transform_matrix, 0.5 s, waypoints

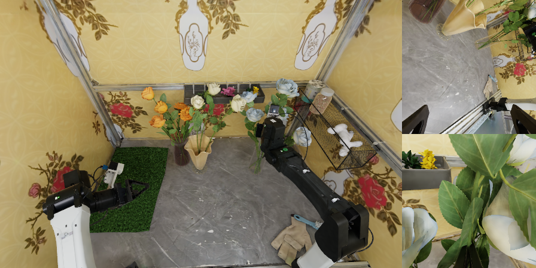R 515 -262 359, 92 -36 -18, -34 -93 10, 4. L 238 270 305, 49 -72 -48, -14 -62 77, 94. Camera -50 62 877, 70 -2 -72, -3 -100 0
right matrix: 0.200 -0.344 0.918 0.515 0.031 -0.934 -0.357 -0.262 0.979 0.099 -0.176 0.359; gripper: 0.004
left matrix: 0.858 -0.144 0.493 0.238 0.312 -0.617 -0.723 0.270 0.408 0.774 -0.485 0.305; gripper: 0.094

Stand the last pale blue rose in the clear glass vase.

right matrix: 0.057 -0.351 0.935 0.507 -0.005 -0.936 -0.351 -0.268 0.998 0.015 -0.056 0.298; gripper: 0.000
left matrix: 0.862 -0.142 0.487 0.238 0.309 -0.615 -0.726 0.269 0.403 0.776 -0.486 0.305
